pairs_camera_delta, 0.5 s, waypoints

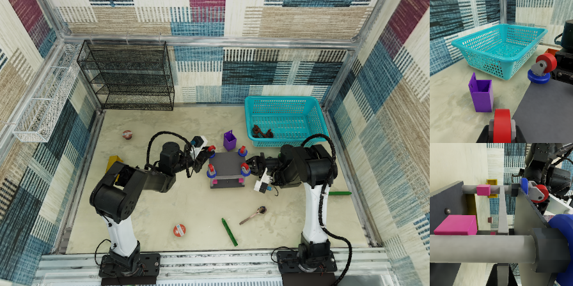R 107 94 1034, -100 4 -4, 1 -58 -81, 6. L -19 32 1007, 82 -32 48, 54 71 -45, 19. Camera 982, 1 -57 -82

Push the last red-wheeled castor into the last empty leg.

R: position x=+0 y=-1 z=+0 rotation rx=+0.1 ry=+0.3 rz=+0.3 grip=-6 | L: position x=+0 y=-15 z=-22 rotation rx=-0.3 ry=-0.3 rz=+0.1 grip=-19
